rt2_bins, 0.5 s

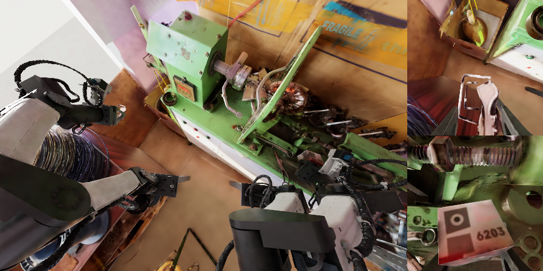R 127 -370 133, 59 -21 -78, -41 -91 -6, 56. L 252 389 207, 46 -4 -89, -9 -100 0, 50. Camera 57 -2 666, 28 8 -96, 10 -99 -5

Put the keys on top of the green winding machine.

0 128 128 128 128 128 128 116 128 128 128 128 128 128 138
